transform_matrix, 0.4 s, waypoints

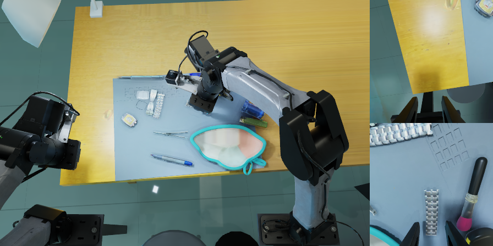R 349 -54 37, 6 18 -98, 93 -37 -1, 35. L 177 276 105, 18 -2 -98, -12 -99 0, 33. Camera 2 0 839, 33 -1 -94, 0 -100 1
right matrix: 0.360 0.931 0.062 0.349 0.914 -0.365 0.178 -0.054 0.188 -0.007 -0.982 0.037; gripper: 0.035
left matrix: 0.977 -0.120 0.178 0.177 -0.118 -0.993 -0.022 0.276 0.179 0.000 -0.984 0.105; gripper: 0.033

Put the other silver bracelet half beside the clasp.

right matrix: 0.369 0.927 0.061 0.347 0.912 -0.374 0.170 -0.053 0.181 -0.007 -0.984 0.021
left gripper: 0.034
